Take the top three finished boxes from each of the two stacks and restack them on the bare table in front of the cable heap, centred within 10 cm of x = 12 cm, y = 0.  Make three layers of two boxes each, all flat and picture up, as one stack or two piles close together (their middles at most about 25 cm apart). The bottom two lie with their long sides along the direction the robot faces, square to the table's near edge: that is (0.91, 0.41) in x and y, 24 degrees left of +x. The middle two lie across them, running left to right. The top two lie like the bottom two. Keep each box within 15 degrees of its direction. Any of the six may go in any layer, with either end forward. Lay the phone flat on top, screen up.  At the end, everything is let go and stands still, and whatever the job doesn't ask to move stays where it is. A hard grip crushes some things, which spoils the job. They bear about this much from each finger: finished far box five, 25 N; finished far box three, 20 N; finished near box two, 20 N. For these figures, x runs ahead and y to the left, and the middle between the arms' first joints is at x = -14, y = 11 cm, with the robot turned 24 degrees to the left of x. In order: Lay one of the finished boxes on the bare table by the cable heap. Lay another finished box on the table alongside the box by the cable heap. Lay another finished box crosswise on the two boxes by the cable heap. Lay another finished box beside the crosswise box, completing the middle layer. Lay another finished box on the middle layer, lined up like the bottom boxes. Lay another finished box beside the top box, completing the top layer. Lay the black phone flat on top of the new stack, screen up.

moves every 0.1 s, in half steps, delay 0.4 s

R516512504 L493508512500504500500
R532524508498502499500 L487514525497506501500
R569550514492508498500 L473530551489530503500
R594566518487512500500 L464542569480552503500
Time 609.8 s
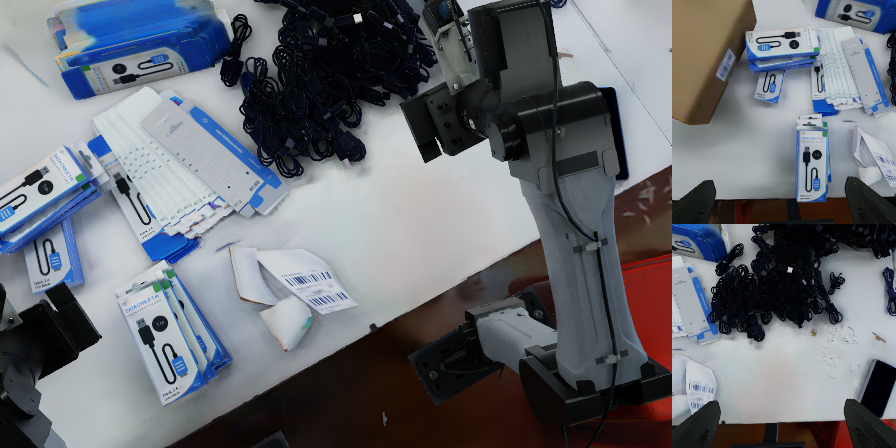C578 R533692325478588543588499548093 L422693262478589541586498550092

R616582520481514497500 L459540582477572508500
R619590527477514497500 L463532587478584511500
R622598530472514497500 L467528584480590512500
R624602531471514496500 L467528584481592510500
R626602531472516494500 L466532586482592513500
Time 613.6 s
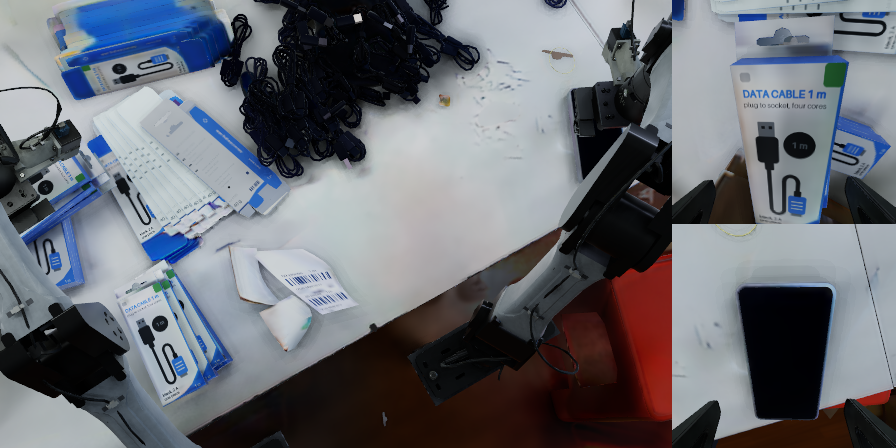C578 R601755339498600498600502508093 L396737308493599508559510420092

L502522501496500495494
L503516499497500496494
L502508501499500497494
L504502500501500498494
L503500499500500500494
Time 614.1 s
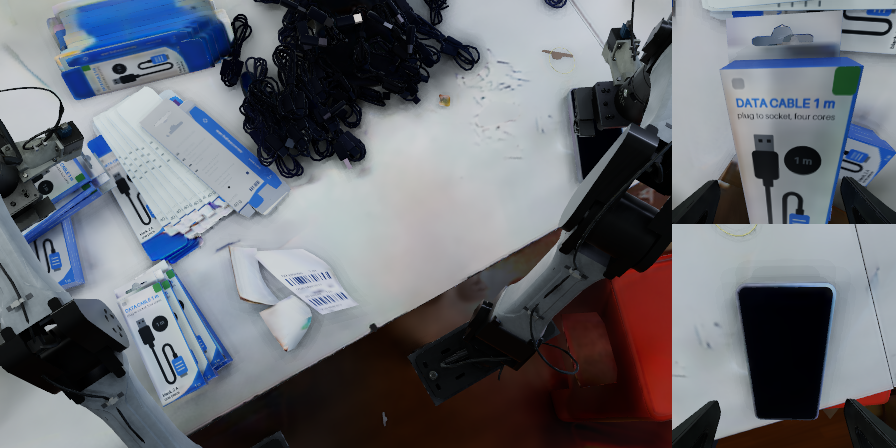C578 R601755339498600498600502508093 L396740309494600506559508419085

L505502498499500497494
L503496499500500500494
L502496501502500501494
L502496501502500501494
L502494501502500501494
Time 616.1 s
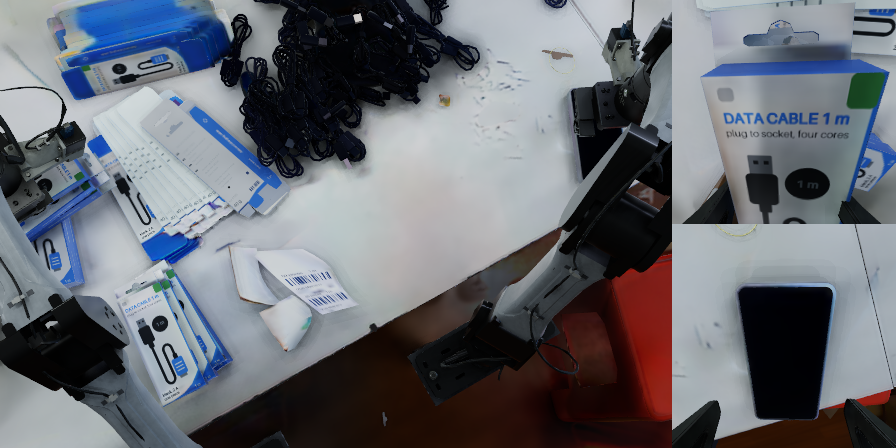C578 R601755339498600498600502508093 L396742309495600505558507419062

L630456498494470494500
L659492491491454491500
L660514487494440494500
L652518483497430496500
L648512481498424499500
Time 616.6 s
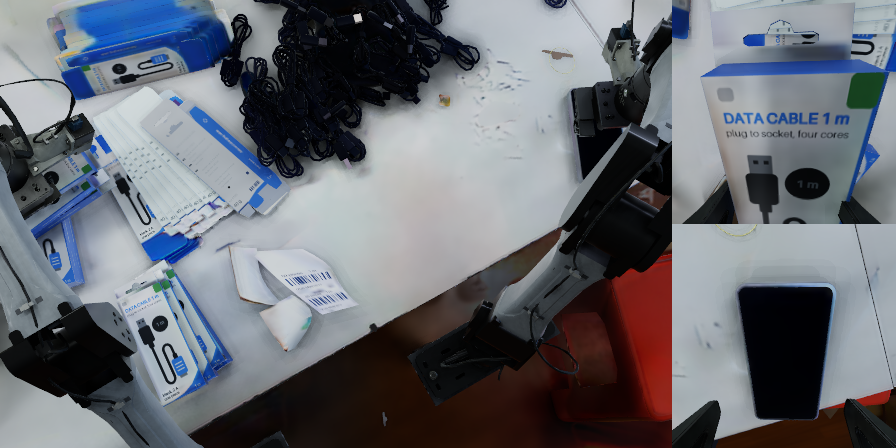C578 R601755339498600498600502508093 L404734310494599508560510420062

L645510482500422500500
L647514483499420502500
L647516483499420502500
L644518484499420502500
L643518485501418503500
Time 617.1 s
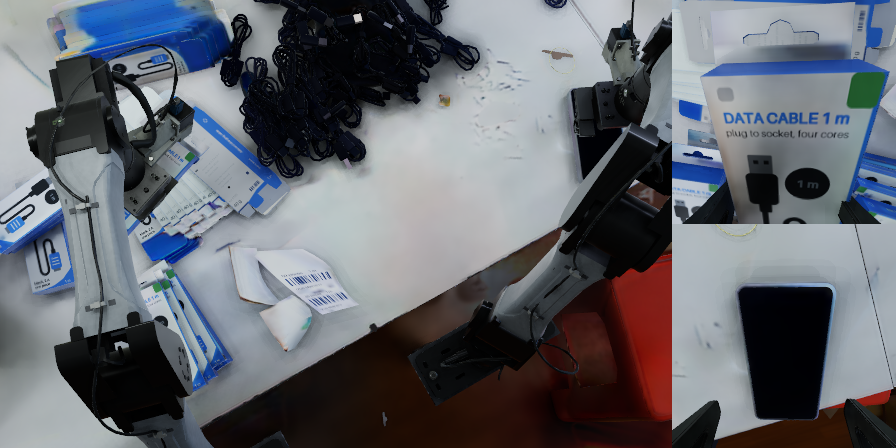C578 R601755339498600498600502508093 L440737310498600502580503440062

L641518486502418501500
L643520487502418501500
L643526487500418500500
L644532492497418501500
L648538499496418500500
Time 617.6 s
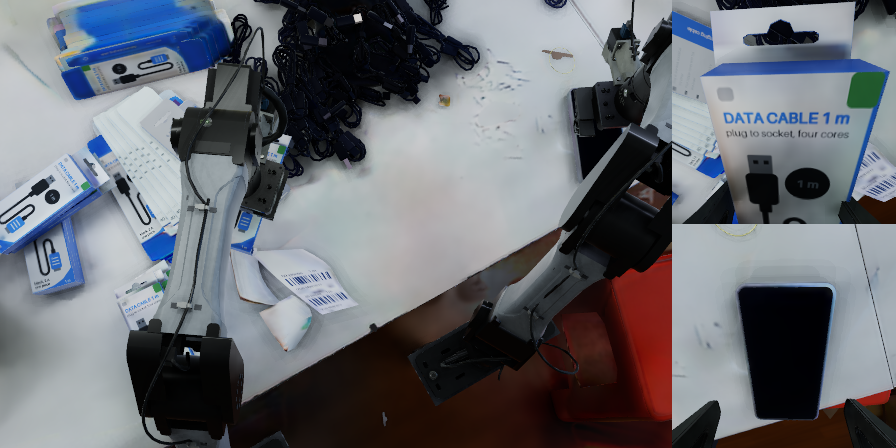C578 R601755339498600498600502508093 L475740308498600500597502475062

L647546496496418500500
L647548496496420500500
L636556495496432500500
L628564497497442501500
L578568498496458503500
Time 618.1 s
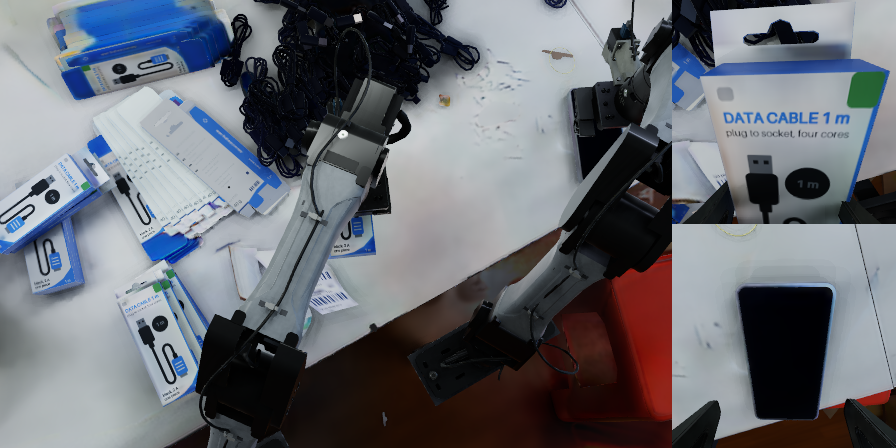C578 R601755339498600498600502508093 L509743306500600501599500516062

L538568500495470504500
L504548505497480505500
L493534510500486504500
L489526508499492506500
L486526506496494507500
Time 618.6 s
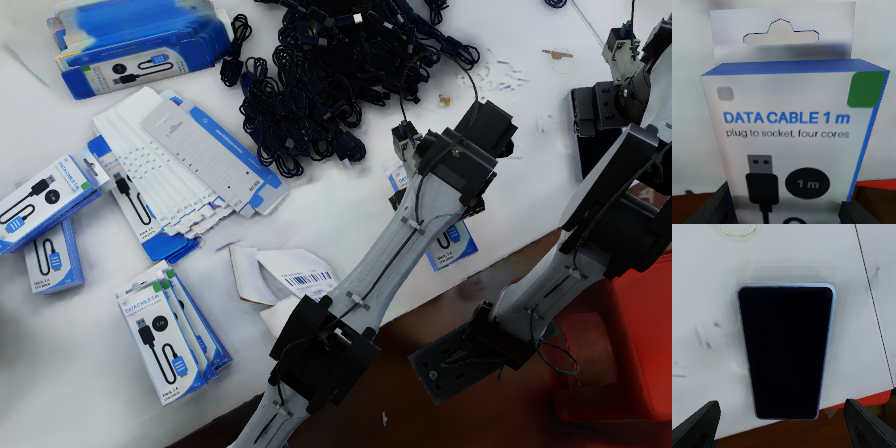C578 R601755339498600498600502508093 L537751303502600499590499544062

L484526505496494507500
L486526506497494505500
L487522502497496505500
L487516502499498506500
L487514502
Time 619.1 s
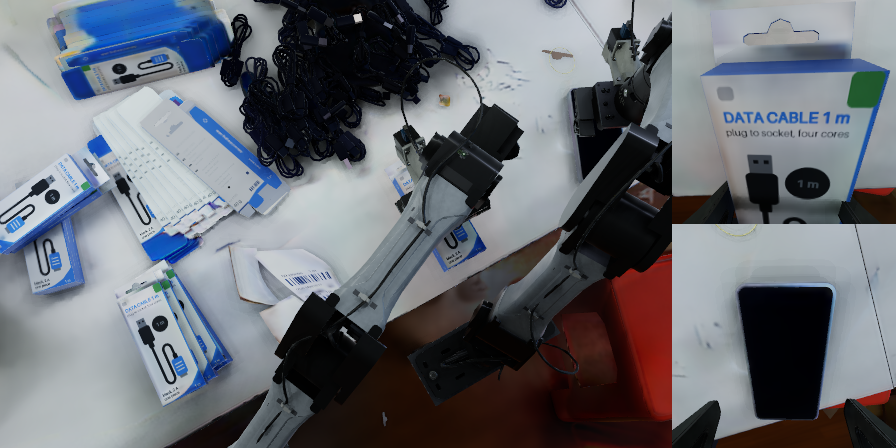C578 R601755339498600498600502508093 L538753304503600500587498549062

L490512502
L493506501
hold
hold
hold
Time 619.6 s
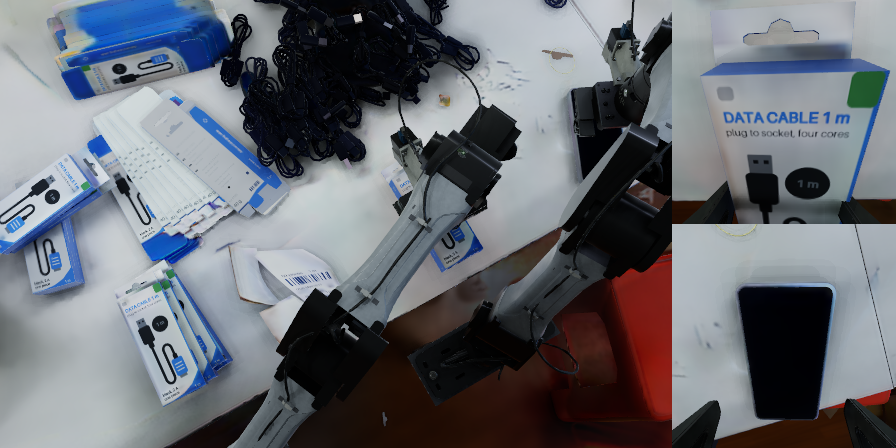C578 R601755339498600498600502508093 L537756304500600498586501550062

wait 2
L501514498
L501528498
L499540497
L501540498
L501528498
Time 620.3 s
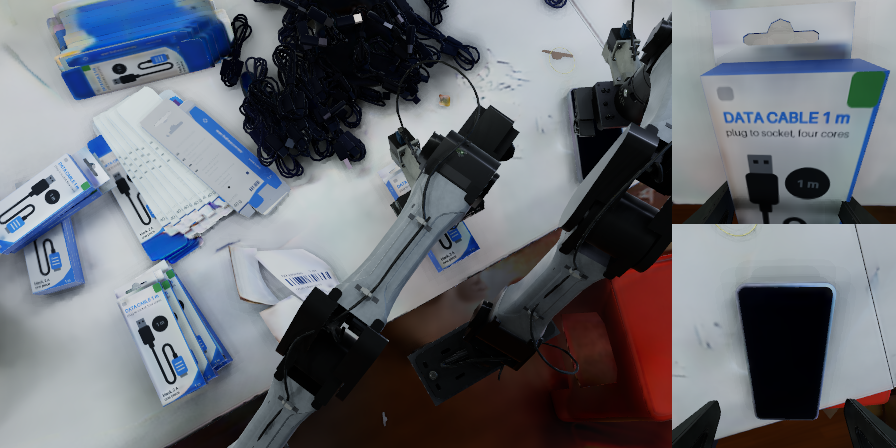C578 R601755339498600498600502508093 L537757304499600498586501551062

L500516496
L501502498501500498520
L502496501501500498520
L503492499501500498510
L503492499
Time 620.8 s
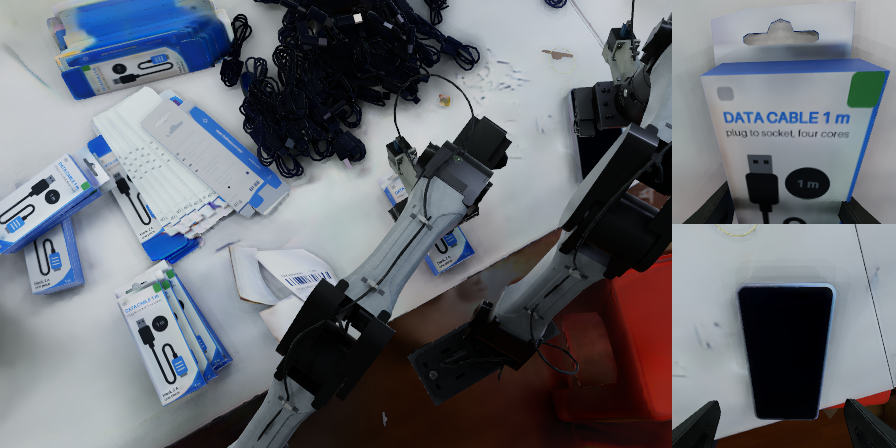C578 R601755339498600498600502508093 L536766304499600498586502551062

L503492499
L503492499
L504480500
L504468502
L508434506
L514400516
L484390505506500494500
L444406482505502496500
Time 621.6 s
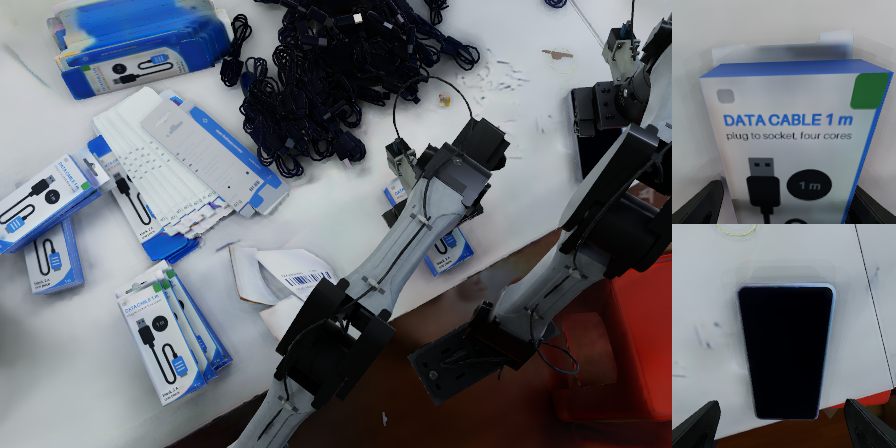C578 R601755339498600498600502508093 L536767303499600498586502551081

L395426451501502498506
L374418443506504494506
L366422436508506493500
L366434432507510495500
L369448431505512496500
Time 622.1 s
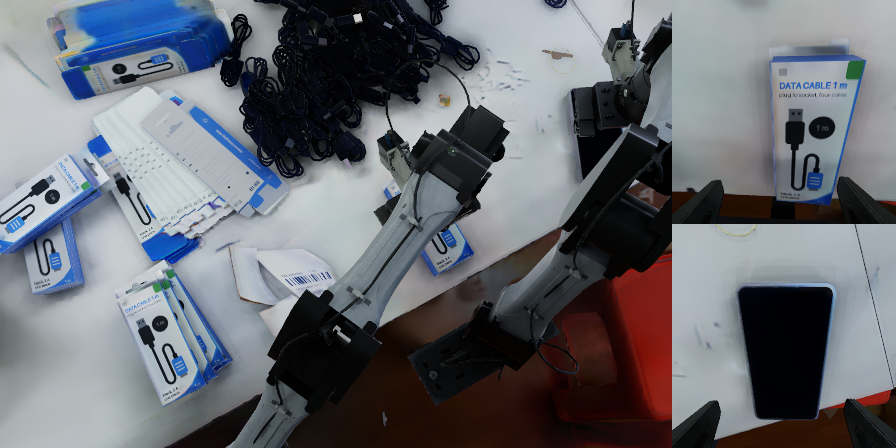C578 R601755339498600498600502508093 L530753300497600495585505552083

L369454431504512497500
L368454433504512497500
L368454433505514496500
L367456430504516497500
L369460426504518497500
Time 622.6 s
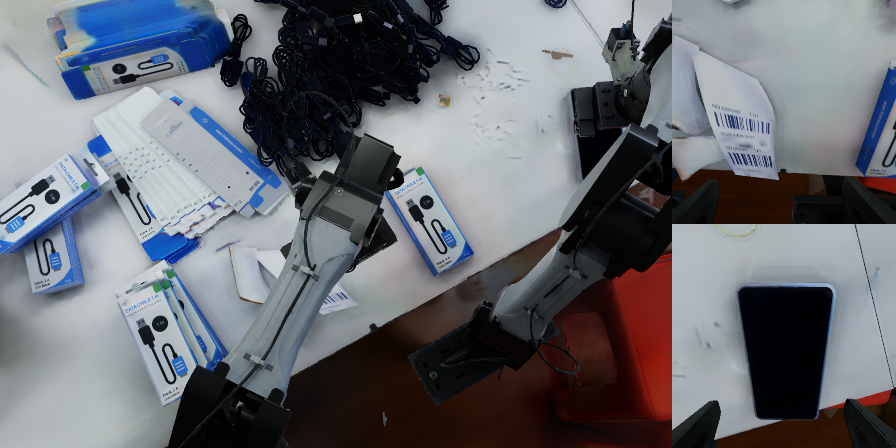C578 R601755339498600498600502508093 L500742286499600496584503553087

L369464426504518497500
L369466426503520499500
L375480429503522499500
L382492433503524499500
L421512452501524498500
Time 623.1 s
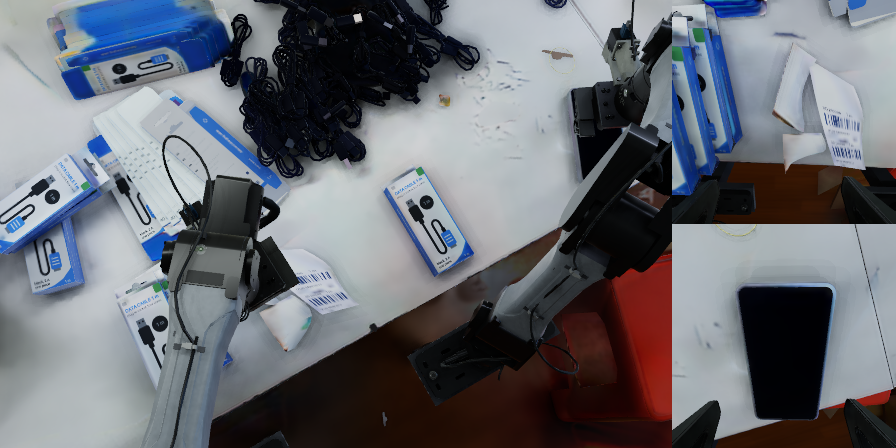C578 R601755339498600498600502508093 L470735272500600498584501555087

L460524472500524500500
L491518491501522498500
L499504497503514499500
L499494502504508500500
L501494503504506500500
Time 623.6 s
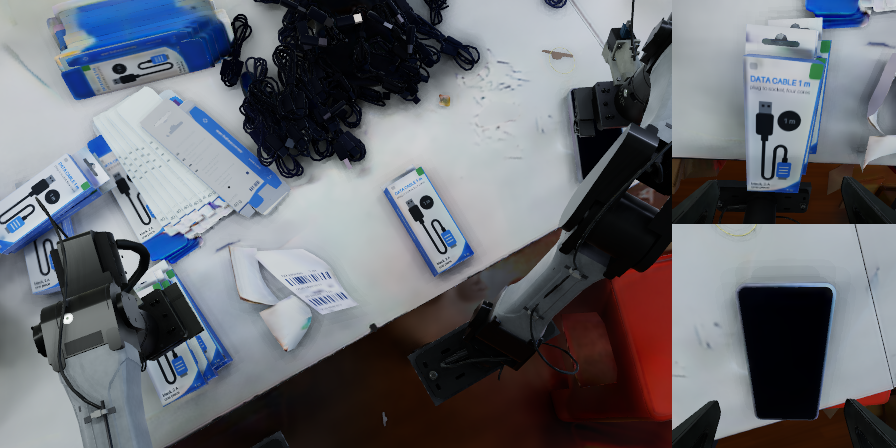C578 R601755339498600498600502508093 L445734258501600498584501554087

L501492503504504500500
L501492503
L501494503
L501496503
hold
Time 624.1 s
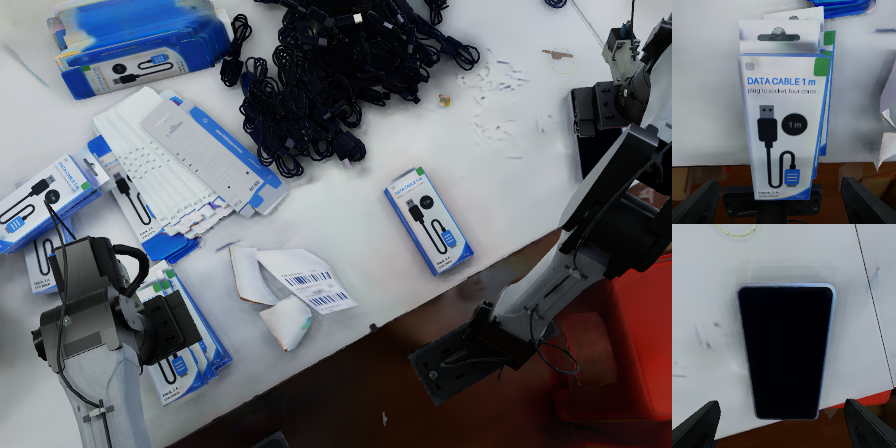C578 R601755339498600498600502508093 L444736257501600497588501548087

hold
hold
L498512499
L498526499
L501544494
